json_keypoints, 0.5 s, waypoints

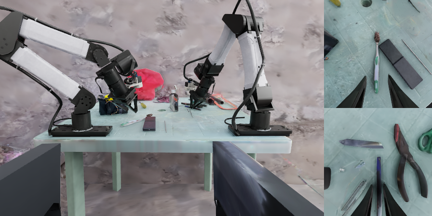R 390 -142 16, 43 31 -85, 58 -81 0, 20. L 115 156 63, 44 -33 -83, -59 -81 1, 43. Camera -657 30 236, 98 0 -21, 0 -100 0
{"right": {"points": [338.1, -178.5, 117.7, 378.4, -125.5, 15.9, 401.7, -157.9, 16.1]}, "left": {"points": [62.6, 195.7, 162.9, 96.3, 130.1, 63.2, 133.8, 181.0, 62.3]}}

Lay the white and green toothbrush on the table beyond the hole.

{"right": {"points": [346.1, -175.4, 148.6, 379.4, -113.0, 46.7, 415.9, -163.7, 46.8]}, "left": {"points": [75.1, 189.3, 119.2, 108.5, 125.1, 18.4, 145.9, 175.8, 18.2]}}
